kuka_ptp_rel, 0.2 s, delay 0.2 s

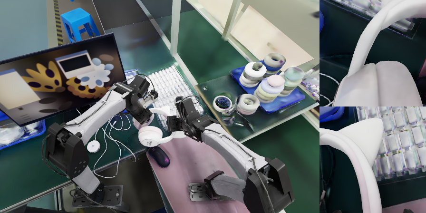R joints 26 68 46 -30 -1 21, 282 -99 134, 53 30 -80, 17 -95 -24, 61. L joints -33 97 85 -63 4 13, 306 44 152, 19 -19 -96, -72 -70 0, 54. Camera -110 -28 834, 57 -1 -82, -3 -100 -1

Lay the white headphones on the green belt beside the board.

R: PTP_REL {A1 -0.08, A2 0.52, A3 -0.22, A4 0.68, A5 -0.05, A6 -0.07}
R: GRIP(60.2)
L: PTP_REL {A1 0.06, A2 0.00, A3 -0.36, A4 0.24, A5 -0.07, A6 -0.09}
L: GRIP(14.3)
